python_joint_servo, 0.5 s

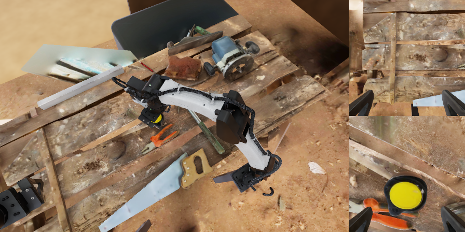R joints 32 133 119 -70 1 5, 405 -56 76, 10 4 -99, 46 -89 1, 93. L joints 12 77 99 -83 6 11, 281 351 319, 50 -1 -86, -1 -100 0, 94. Camera 103 23 784, 33 -19 -92, -50 -87 0
right.servo_j([0.564, 2.315, 2.073, -1.219, 0.019, 0.090])
right.gripper.move(0.093)
left.servo_j([0.205, 1.343, 1.733, -1.444, 0.106, 0.192])
left.gripper.move(0.094)

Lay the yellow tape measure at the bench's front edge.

right.servo_j([0.562, 2.363, 1.992, -1.089, 0.012, 0.041])
right.gripper.move(0.094)
